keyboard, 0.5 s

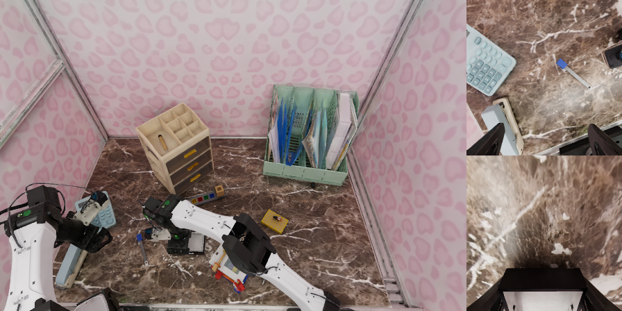R -181 886 337, 1 100 0, 3 0 100, 77. L -416 741 308, 15 94 30, 90 0 -43, 89. Camera 912, -1 77 63, 100 1 0

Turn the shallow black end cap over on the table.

R> a1 f12 s1 x14
